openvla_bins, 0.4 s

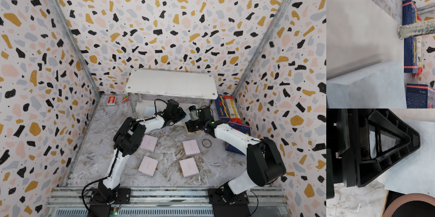R 160 98 893, -40 5 92, 89 -21 40, 8. L 145 39 958, 68 -6 73, 61 -52 -60, 5. Camera 870, 2 -64 -77

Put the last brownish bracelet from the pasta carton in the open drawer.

129 134 130 142 134 124 0 128 127 127 128 128 128 12
